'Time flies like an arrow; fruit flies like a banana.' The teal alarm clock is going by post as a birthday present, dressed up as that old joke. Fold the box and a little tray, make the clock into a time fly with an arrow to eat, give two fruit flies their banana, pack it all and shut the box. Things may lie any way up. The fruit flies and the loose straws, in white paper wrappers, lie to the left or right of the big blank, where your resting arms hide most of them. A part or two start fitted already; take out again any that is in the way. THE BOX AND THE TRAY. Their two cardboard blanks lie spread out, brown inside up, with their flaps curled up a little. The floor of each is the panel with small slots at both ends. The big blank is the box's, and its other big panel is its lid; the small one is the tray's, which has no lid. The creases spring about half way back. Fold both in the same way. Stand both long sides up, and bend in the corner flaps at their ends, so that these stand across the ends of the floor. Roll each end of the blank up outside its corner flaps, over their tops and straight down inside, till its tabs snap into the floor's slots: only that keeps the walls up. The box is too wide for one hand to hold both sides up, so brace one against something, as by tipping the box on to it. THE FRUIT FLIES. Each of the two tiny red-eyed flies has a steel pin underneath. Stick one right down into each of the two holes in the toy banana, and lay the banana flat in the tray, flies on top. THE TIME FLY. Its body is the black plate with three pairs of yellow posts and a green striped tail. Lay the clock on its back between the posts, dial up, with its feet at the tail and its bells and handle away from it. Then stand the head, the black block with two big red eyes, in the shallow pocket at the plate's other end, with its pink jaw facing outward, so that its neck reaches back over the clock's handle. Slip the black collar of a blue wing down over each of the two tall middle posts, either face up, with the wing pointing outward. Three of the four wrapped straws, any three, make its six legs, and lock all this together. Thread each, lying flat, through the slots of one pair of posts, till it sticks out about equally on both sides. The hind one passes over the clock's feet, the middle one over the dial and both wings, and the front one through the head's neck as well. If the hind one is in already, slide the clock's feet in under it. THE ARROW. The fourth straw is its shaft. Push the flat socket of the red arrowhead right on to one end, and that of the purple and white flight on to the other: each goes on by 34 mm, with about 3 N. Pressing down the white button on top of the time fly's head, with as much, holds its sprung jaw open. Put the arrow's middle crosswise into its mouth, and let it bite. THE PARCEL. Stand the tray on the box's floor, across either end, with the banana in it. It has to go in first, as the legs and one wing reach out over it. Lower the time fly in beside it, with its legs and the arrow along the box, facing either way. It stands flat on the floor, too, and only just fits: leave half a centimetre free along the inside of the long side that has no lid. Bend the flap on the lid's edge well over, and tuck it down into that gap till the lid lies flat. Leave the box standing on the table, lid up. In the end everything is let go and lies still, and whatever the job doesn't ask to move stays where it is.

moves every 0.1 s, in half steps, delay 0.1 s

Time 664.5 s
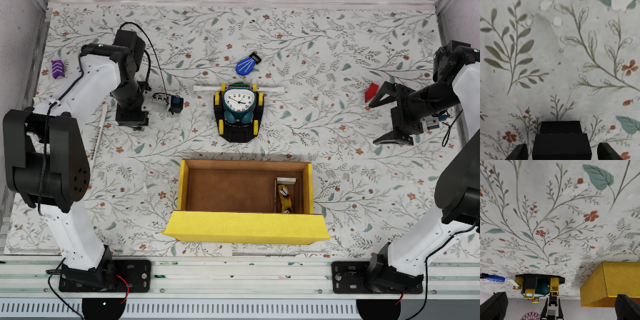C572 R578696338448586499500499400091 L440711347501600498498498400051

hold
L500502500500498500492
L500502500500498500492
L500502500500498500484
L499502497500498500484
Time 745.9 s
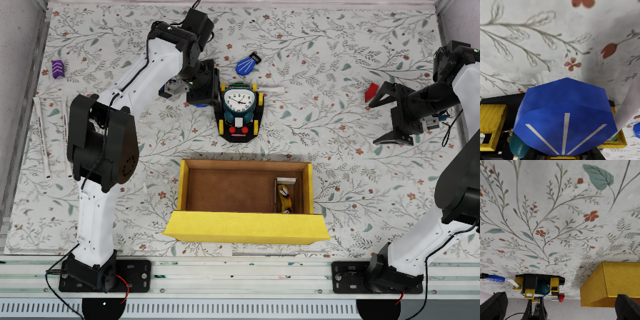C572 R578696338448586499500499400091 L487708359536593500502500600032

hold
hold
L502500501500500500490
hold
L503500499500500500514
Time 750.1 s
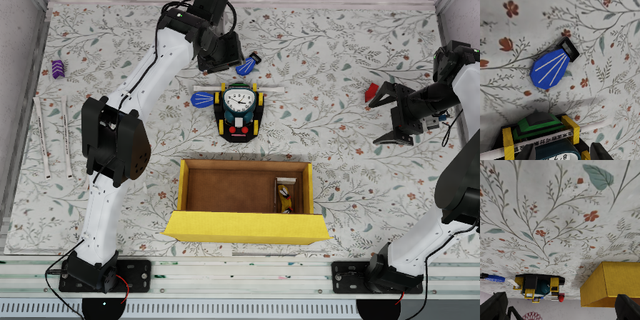C572 R578696338448586499500499400091 L499696378543587526590456497042

L523476545552548515500
L523478545550548515500
L523478545552548515500
L523478545552548515500
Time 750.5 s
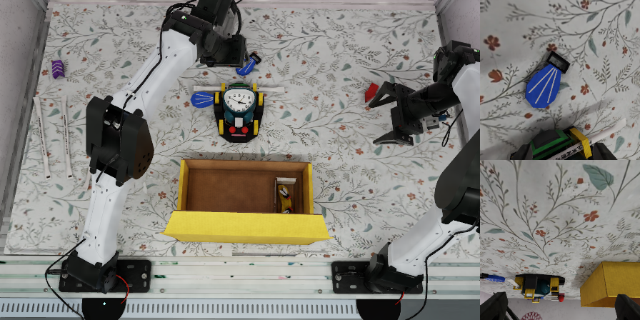C572 R578696338448586499500499400091 L501697382543585530589465470045

L523476545552546515500
L524480543551546517500
L524490543551546517500
L524496543551546517500
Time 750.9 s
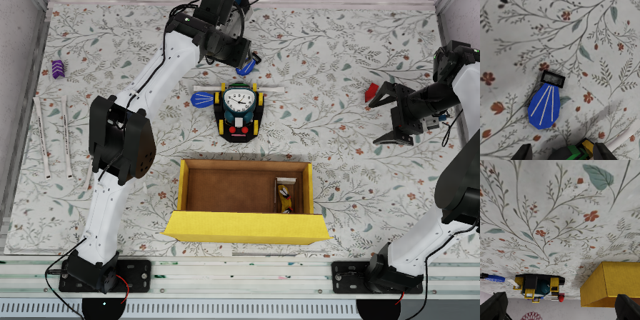C572 R578696338448586499500499400091 L503698385545582535582478447045

L521504540544536514500
L517514534534526511500
L513518526527518508500
L512516524522514504500
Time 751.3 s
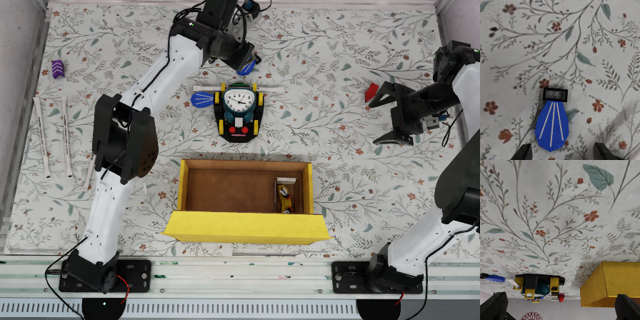C572 R578696338448586499500499400091 L505701388546580539573491432045

L510508523520512503500
L512500524521510501500
L513500522519508501500
L511502521519508501500
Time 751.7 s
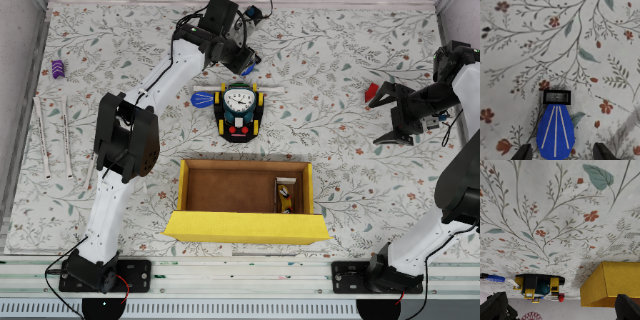C572 R578696338448586499500499400091 L505705389546579539570495429045

L511500521516506502500
L510496519516506502500
L509492516515504501500
L509486516515504499500
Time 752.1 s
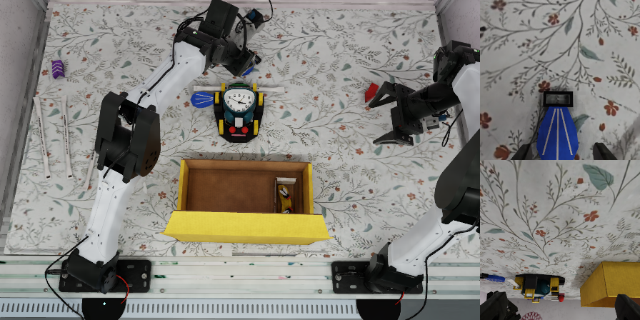C572 R578696338448586499500499400091 L506707390546579540568496427045

L509484516513504499500
L509482516513502499500
L509480516513502499500
L509480516513502499500
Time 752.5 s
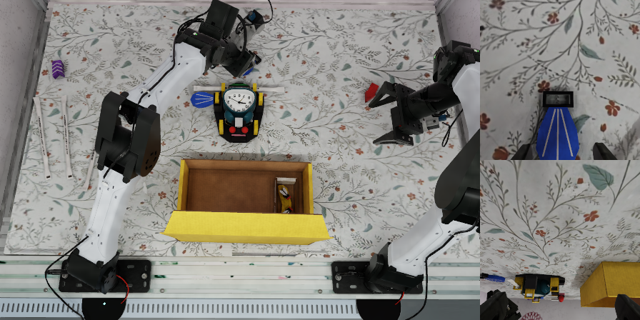C572 R578696338448586499500499400091 L506708390546579540568497427045

L509480516513502501500
L507480515513502501500
L508482514511502500500
L506482513511502500500
L505482515511502500500
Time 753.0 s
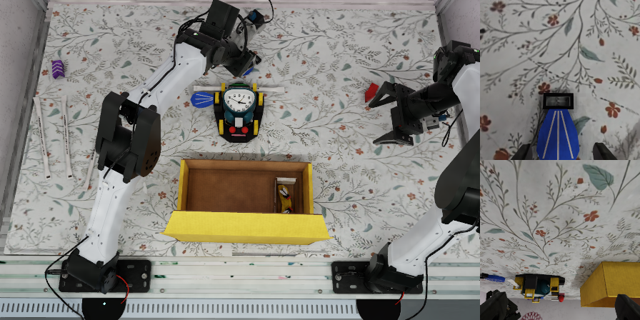C572 R578696338448586499500499400091 L506708390546579541568498427045

L506482513511502500500
L506482513511502500500
L506482513509502499500
L506482513509502499500
L506482513509502499500
L506482513509502499500
L506482513509502499500
L506484513509502499500
L505484510509500499500
L503490508507500498500
L502494505
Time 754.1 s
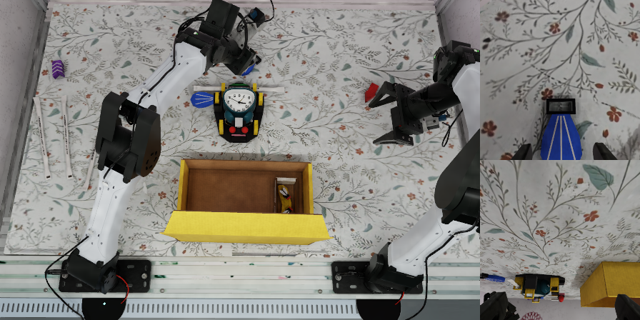C572 R578696338448586499500499400091 L506706391547577543567500426045

L501496503
hold
hold
hold
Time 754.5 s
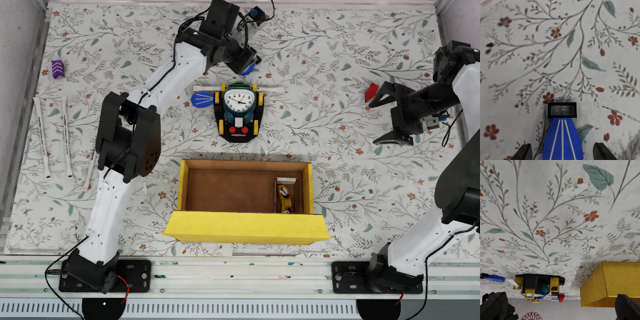C572 R578696338448586499500499400091 L507706392547576544567501426045

L504510501
L505520504
L507528505
L506528502
L504528501
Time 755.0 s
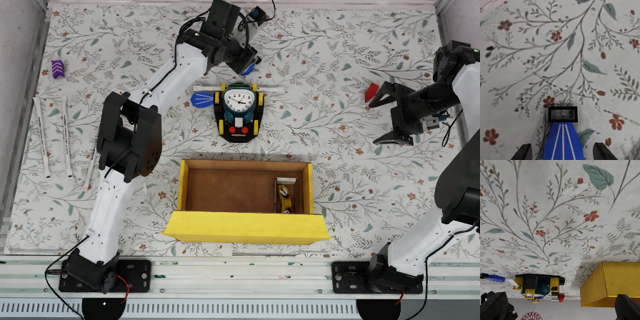C572 R578696338448586499500499400091 L507706393548576545567501426045

L505522504
L507520505501498498500
L507520505
L507520505
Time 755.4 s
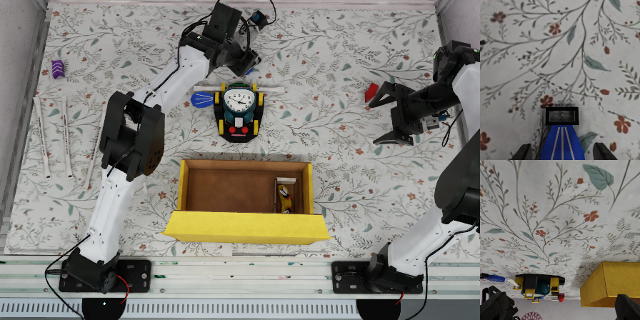C572 R578696338448586499500499400091 L508710393547576544567501426045

L503520503
L502518501
L500516500
L500510500
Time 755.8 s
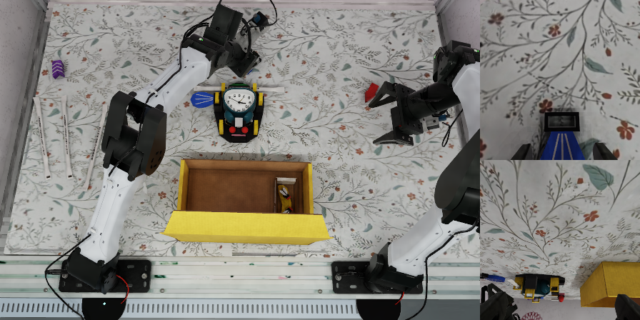C572 R578696338448586499500499400091 L509711393548576545567502426045

L500508500
L500508500
L500508500
L500508500
L500508500
L500508500
L500508500
L500506500
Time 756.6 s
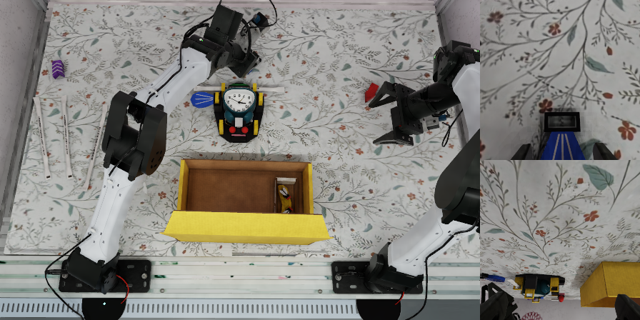C572 R578696338448586499500499400091 L509712393548576545567502426045

hold
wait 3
L505506504
L510512508
L511514511
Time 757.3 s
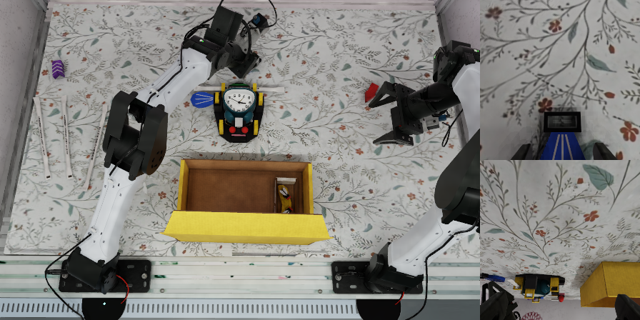C572 R578696338448586499500499400091 L509713394547576544568501426045

L513512511
L509504510
L509500510
L507502509
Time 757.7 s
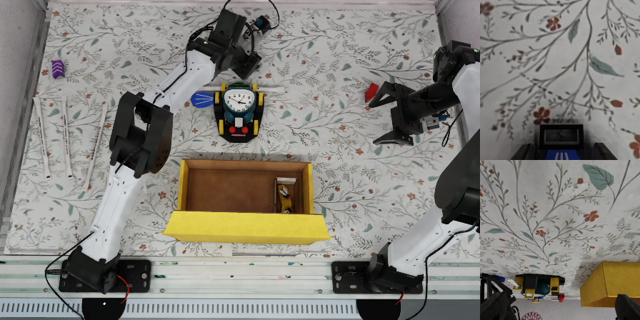C572 R578696338448586499500499400091 L511717395548576545567501426045

L508506507
L504506501
L501504498
L497498497
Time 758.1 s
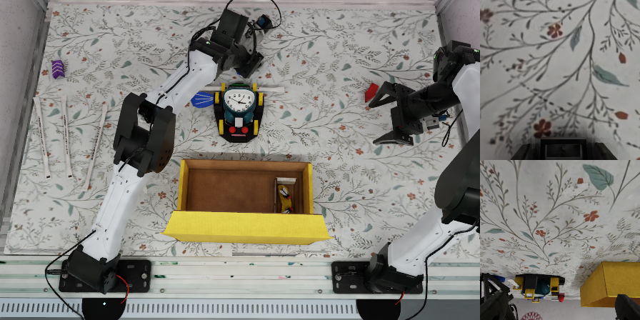C572 R578696338448586499500499400091 L512718397548575545568501426045

L497498497
L498498495
L497498497
L497498497
L497498497
L497498497
L499498497
L497498497
hold
L497500497
